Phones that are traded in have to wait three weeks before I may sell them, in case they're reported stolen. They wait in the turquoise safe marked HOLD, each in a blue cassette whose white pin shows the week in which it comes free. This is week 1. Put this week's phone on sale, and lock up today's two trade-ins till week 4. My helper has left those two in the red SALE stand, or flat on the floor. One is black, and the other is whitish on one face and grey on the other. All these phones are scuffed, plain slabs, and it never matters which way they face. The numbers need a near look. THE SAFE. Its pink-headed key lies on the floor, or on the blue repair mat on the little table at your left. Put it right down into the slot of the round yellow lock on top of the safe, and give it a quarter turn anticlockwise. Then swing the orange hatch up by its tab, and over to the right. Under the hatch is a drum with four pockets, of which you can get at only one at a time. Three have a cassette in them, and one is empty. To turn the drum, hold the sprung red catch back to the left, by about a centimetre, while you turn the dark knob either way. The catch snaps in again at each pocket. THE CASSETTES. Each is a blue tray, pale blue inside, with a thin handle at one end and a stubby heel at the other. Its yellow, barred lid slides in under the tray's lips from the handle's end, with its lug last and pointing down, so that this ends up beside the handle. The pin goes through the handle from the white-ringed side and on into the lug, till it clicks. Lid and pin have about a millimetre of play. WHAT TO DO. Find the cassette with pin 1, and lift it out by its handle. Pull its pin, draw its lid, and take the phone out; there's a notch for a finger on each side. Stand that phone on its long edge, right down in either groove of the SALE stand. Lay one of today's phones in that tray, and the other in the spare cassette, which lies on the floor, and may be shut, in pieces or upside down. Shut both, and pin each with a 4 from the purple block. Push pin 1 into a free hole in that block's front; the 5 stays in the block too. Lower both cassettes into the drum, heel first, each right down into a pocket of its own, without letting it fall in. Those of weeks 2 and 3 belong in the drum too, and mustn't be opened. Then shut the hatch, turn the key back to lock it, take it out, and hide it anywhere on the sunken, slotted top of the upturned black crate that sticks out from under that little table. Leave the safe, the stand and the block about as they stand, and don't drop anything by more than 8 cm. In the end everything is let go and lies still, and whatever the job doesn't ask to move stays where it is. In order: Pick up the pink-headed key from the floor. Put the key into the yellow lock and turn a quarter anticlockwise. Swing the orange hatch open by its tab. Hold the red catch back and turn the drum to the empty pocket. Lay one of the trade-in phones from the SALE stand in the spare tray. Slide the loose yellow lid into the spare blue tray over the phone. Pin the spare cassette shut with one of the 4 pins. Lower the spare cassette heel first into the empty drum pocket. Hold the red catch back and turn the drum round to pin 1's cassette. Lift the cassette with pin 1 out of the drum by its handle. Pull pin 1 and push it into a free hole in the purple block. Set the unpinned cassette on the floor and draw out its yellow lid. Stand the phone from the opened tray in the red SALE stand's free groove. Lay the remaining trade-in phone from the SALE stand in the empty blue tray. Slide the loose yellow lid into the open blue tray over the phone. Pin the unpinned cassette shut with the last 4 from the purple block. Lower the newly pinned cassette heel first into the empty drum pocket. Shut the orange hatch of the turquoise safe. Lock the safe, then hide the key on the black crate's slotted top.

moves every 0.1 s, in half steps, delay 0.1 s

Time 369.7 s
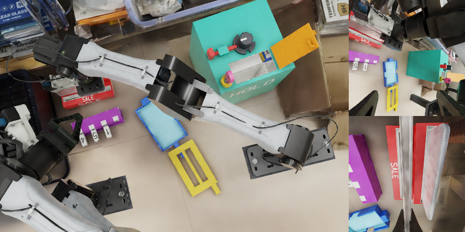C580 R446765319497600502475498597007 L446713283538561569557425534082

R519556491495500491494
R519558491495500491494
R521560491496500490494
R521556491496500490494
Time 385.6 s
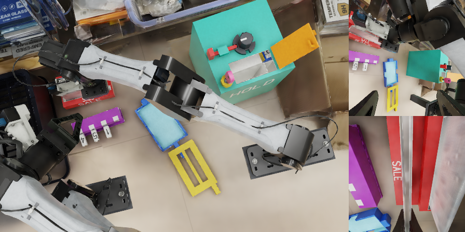C580 R448771318501600500475501597007 L446713283538561569557425534082

R505508498
R505506498
R503504499
hold
hold
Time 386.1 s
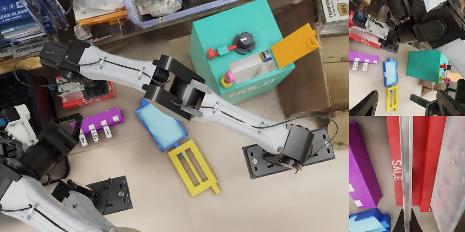C580 R449772318502600500475501597007 L446713283538561569557425534082

R501504498
R501508498
R499512497499500502494
R496514498
R496512498
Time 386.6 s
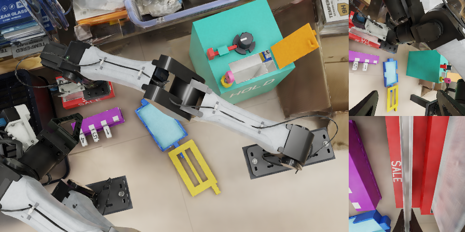C580 R449774318502600500475501597007 L446713283538561569557425534082

R496512498500500504494
R494510498
R500502496
R502500496
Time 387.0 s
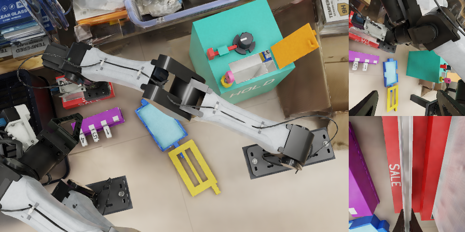C580 R448775318500600501475500597007 L446713283538561569557425534082

hold
R500500496
R500500496
hold
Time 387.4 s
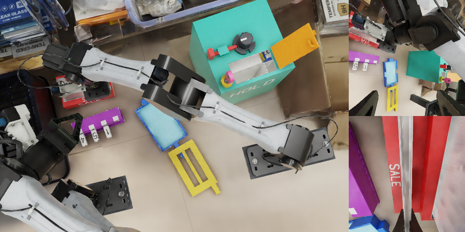C580 R448775318500600501475499597007 L446713283538561569557425534082

R500500496
R500500496498500499519
R500500496498500499519
R499500497498500499514
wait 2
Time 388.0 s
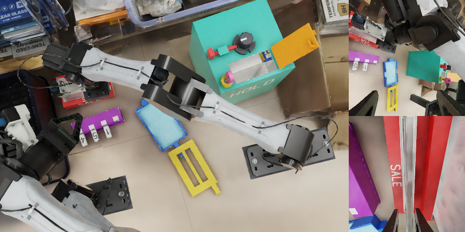C580 R448775317500600500475500597024 L446713283538561569557425534082

hold
R495498502
R495496502
R495494502
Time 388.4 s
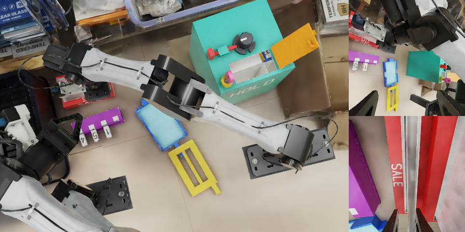C580 R449776317501600499475501597024 L446713283538561569557425534082

R495496502
R497496503
R497496501
hold
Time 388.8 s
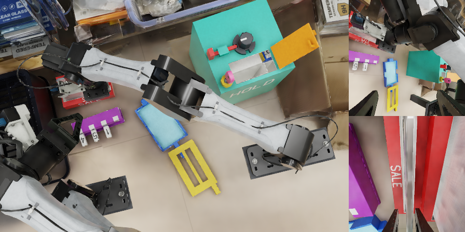C580 R448776317500600500475500597024 L446713283538561569557425534082

hold
R502492501
R502482501
R500472500
R497460503
R495436502
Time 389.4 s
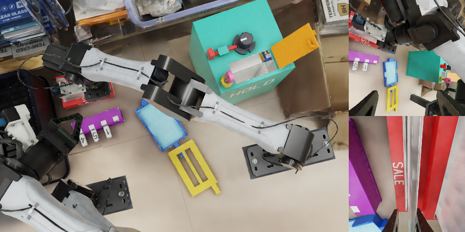C580 R450776317502600499475502597024 L446713283538561569557425534082

R491412505501504507500
R504390502495514511500 L483502510490490498478
R515374500489524515500 L466504520477480497478
R513396501490522513500 L471504518476480494489
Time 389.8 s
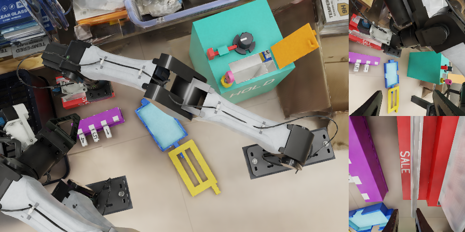C580 R453769315505600496477505597024 L444713284536562570558426535066

R523410503486526514500 L468506519472472490476
R543424501479532509500 L464512524467468491476
R541438500482528506500 L468508519471472492489
R534422501483532510500 L476518522471466492489
